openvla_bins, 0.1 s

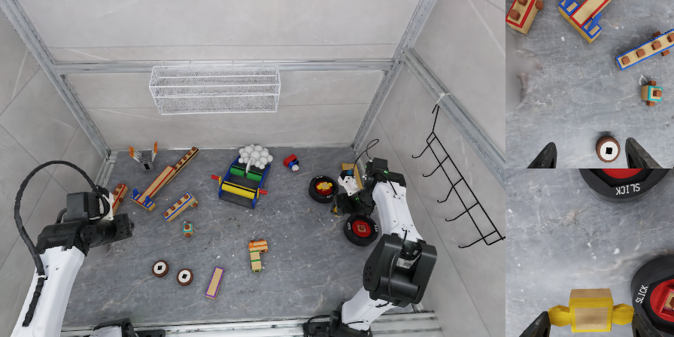R 301 144 878, -25 43 87, 96 2 27, 63. L -387 177 765, -2 15 99, 96 -28 6, 55. Camera 912, 2 -61 -79

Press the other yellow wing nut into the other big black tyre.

139 130 128 122 136 129 62 125 129 127 122 126 135 158
